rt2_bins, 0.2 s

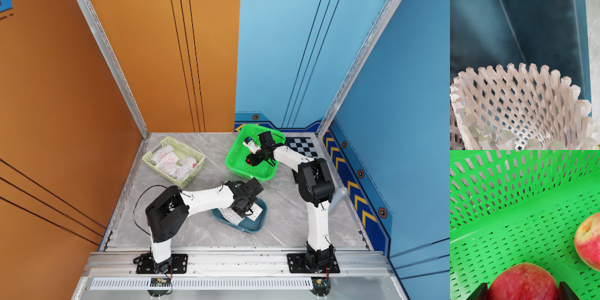R 502 -94 57, 43 40 -81, 68 -73 0, 59. L 222 -49 59, 25 -27 -93, 67 -65 37, 60. Camera -135 50 879, 65 0 -76, 0 -100 0

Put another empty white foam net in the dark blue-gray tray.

0 129 128 128 128 128 128 210 128 128 128 128 128 128 206
